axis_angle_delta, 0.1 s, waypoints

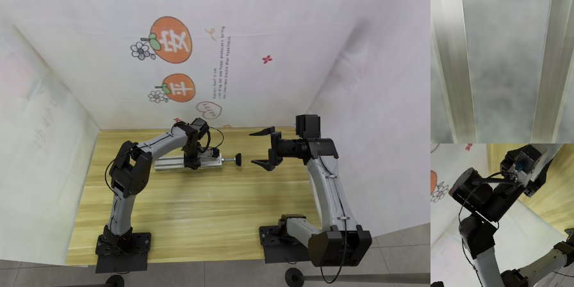R 243 -179 277, 31 83 -47, -77 -7 -63, 91. L 321 38 34, -1 -8 -100, -100 3 1, 60. Camera -131 -25 949, 51 -3 -86, -5 -100 1

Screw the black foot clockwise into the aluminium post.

right position: 0.0 0.0 0.0; rotation: -0.38 0.92 0.00 0.5; gripper: 9.2
left position: 0.0 1.0 -1.7; rotation: 0.90 -0.01 0.44 3.3; gripper: 1.9
